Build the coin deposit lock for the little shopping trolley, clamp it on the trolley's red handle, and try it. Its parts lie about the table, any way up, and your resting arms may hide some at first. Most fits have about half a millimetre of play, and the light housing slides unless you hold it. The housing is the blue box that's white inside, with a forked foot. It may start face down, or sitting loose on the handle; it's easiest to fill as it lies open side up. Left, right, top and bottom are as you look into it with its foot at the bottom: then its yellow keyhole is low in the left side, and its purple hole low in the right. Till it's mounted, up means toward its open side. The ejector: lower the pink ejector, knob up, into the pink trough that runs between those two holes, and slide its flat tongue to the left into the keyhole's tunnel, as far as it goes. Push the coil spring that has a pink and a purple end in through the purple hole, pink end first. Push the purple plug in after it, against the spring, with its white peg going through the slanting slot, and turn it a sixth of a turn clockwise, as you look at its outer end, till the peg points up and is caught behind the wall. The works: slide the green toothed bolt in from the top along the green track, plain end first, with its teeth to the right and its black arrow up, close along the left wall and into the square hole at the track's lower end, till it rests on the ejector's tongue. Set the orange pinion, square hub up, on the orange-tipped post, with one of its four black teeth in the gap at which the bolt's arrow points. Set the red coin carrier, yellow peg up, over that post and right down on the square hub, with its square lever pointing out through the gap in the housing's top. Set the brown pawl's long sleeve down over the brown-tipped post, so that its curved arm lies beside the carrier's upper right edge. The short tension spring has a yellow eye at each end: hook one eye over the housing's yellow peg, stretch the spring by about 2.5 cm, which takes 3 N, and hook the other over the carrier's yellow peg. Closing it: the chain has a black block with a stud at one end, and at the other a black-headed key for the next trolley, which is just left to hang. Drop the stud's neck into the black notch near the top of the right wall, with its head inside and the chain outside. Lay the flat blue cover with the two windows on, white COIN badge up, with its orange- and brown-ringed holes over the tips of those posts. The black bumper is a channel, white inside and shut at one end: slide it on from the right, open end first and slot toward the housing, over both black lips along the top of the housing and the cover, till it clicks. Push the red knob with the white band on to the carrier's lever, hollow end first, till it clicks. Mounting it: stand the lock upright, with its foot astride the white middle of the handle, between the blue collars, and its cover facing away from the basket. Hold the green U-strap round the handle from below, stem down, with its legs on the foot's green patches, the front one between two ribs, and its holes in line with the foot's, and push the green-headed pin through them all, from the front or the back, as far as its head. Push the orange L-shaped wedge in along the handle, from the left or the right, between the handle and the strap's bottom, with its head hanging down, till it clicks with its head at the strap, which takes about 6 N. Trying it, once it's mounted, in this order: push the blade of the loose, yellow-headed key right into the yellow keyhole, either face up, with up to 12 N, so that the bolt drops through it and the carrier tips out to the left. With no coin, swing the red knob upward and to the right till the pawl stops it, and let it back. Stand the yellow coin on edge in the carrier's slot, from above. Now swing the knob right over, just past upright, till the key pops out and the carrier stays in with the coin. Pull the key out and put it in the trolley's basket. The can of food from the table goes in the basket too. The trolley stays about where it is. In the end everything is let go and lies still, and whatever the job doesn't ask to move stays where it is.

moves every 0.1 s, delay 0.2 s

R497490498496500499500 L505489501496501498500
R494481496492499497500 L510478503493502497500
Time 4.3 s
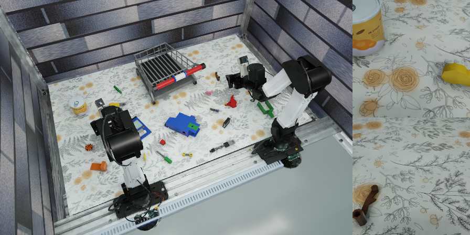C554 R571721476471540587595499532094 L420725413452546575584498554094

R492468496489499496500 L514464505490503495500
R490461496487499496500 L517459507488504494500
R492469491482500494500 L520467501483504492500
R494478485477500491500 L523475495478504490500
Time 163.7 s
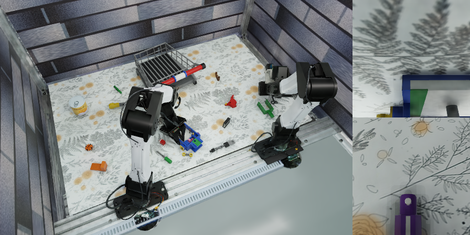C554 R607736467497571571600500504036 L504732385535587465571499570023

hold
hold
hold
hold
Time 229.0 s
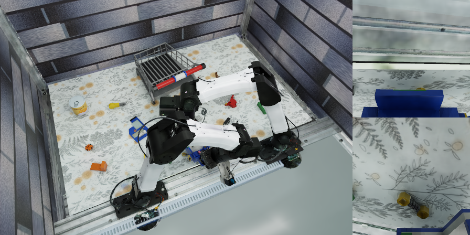C554 R507722378498598481584512552012 L527722362467589532416488447048

hold
hold
hold
hold
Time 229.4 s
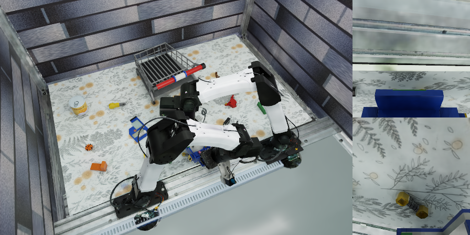C554 R508722378498598481584512552012 L528722362468589531416489447048

R500498499
R500495497501500501500
R499493496
R498491496501501503500
R499492494
R500492493500501503500
R502493491
R502493490
R503496492499501501500
R503498493499500500500
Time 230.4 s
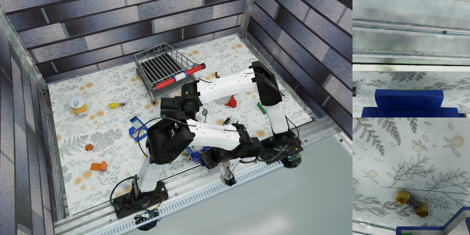C554 R508722377498598481584512552012 L528722362468589531416489447048

R504501494
R506503494499500498500
R505502494 L498499501
R503500495 L497498502
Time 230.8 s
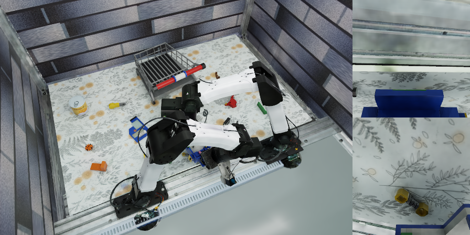C554 R509723377498598480585513552012 L528722362469590531416489447048

R503500495 L497498502
R503500495 L497498502
R503500495 L497498502
R503500495 L497499502
R503500495 L498499501
R503500495 L498499501
R503500495 L498499501
R502499495 L498499502
R501499495 L498499502
R502498495 L498499501
R503497494500499497500 L498499501
R504498494 L498499501
R505499494
R506501494
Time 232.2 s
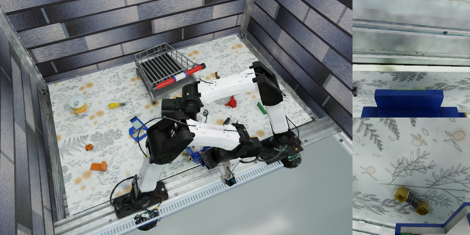C554 R509722377498598479584513552012 L527722362468589532416489447048

R507502494
R507502494
R506502494
R506502494
R506502494
R506502494
R506502494 L500502499
R508506497501500496500 L501502499
R510510500501501494500
R511511501501501493500
R508510502502501494500
R506509503502501494500
R504504499501501496500
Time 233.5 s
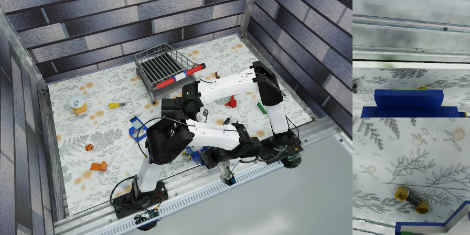C554 R509722377498598479585512552012 L528722363468589532416490447048

R501499495500500499500
R501499495
R501499496
R501499496
R501499496
R501499496
R501499496
R501499496
R501499496
R501500498500500500514
R500500500500500500505
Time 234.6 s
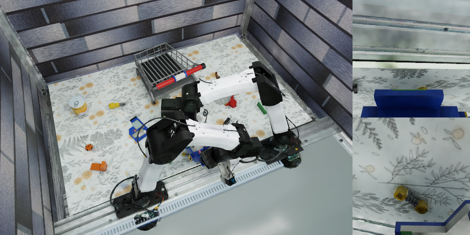C554 R509722376499598479585512552012 L528722363468589532416489447048

hold
L501502499
R502500500 L501502499
R502500500 L501502499
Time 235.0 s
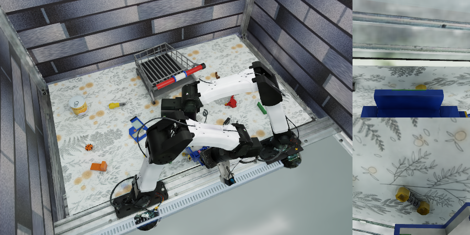C554 R509723376498598479585513552018 L527721363467589533416489447048

R502500500 L502502499
R502500500 L502502498
R502500500 L502502498
R502500500 L502502498
R502500500 L502502499
R502500500 L501502499
R502500500 L502502499
R502500500 L502502498
R502500500 L502502498
R502500500 L502502499
L501502499
L501501499
L501501498
L501501498
L501501498
hold
R499496500
R498492500
R501484501500500499500
R505476502500499498500
R501468505500500501500
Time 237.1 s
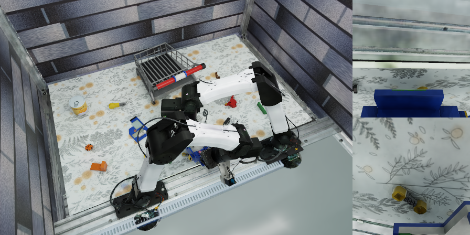C554 R510722376501598479585511552017 L528722362468589533416489448048

R493463510501500505500
R490469509501500506500
R489477508501500507500
R491486507502500506500
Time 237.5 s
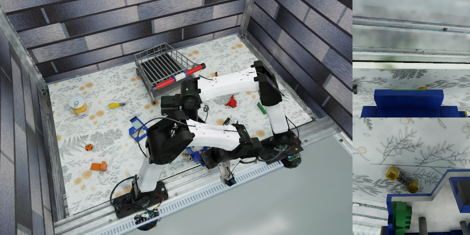C554 R512715376504597477585508553017 L528722362468589533416489448048

R491489507502501506500
R489489506502501507500
R488489506502501507500
R488489506502501507500
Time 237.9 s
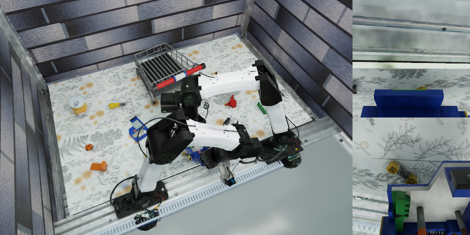C554 R512714376506597477585508553017 L527722362468589533416489448048

R489490505502501507500
R493493504501500505500
R496495502501500503500
R498496502
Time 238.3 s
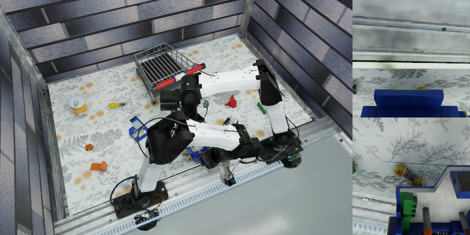C554 R510713377501597477585511552017 L527722362468589533416489448048

R499498501
hold
hold
hold
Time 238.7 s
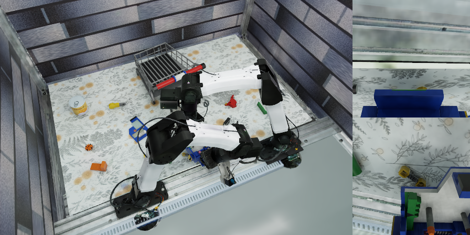C554 R509712377500597478584512552017 L527722362468589533416489448048

hold
hold
R501501501503494503482
R503502502506487505482
R504504502509482507495
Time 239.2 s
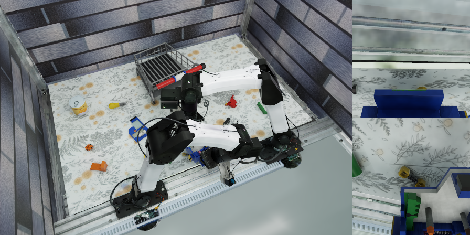C554 R509711378499598478584512553005 L527722362468589533416489448048

R506507503510479507500
R505509502511478506500
R504510502511477506500
R503509503512477507500
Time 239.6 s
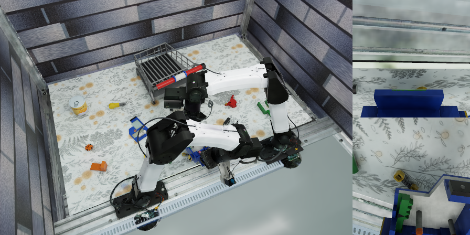C554 R511711379495599486573513567000 L527722362468589533416489448048

R503508503513477507500
R502510502511481505500
R499512501508485504500
R499515501506489502500
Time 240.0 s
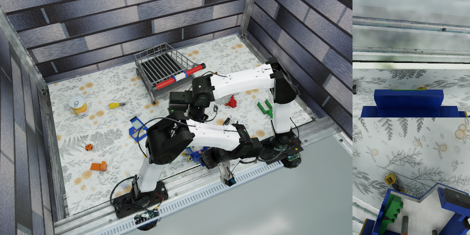C554 R513712380490599496556509582000 L527722362468589532416489448048

R500513500504493501500
R500509499502495501500
R500506498501497500500
R501505498
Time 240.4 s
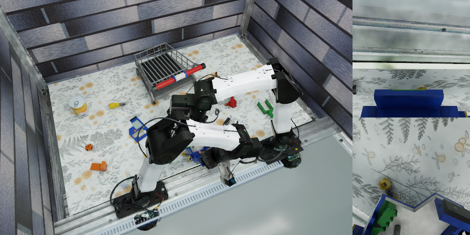C554 R512714381488599499549507587000 L527722362468589532416489447048

R502505497
R502505497
R502505498
R502505498
